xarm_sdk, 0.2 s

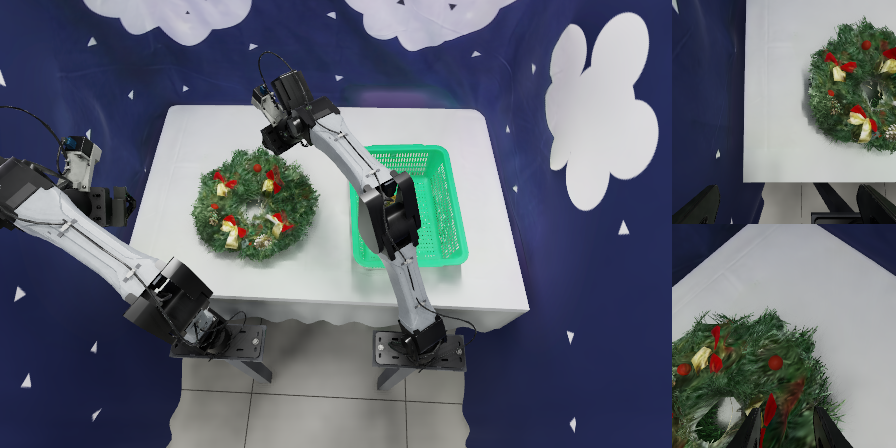R 446 135 185, 33 54 -77, 75 -65 -13, 36. L 186 397 307, 55 -1 -83, -1 -100 1, 92. Camera -171 -43 953, 46 2 -89, 4 -100 1
right.set_servo_cartesian([446.3, 135.3, 184.9, -170.4, -38.6, 43.2])
right.set_gripper_position(334)
left.set_servo_cartesian([186.1, 396.9, 306.8, 179.3, -33.7, 0.1])
left.set_gripper_position(850)

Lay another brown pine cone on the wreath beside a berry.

right.set_servo_cartesian([435.3, 57.5, 171.4, -173.3, -37.0, 53.8])
right.set_gripper_position(381)
left.set_servo_cartesian([186.2, 396.9, 306.7, 179.2, -33.8, 0.0])
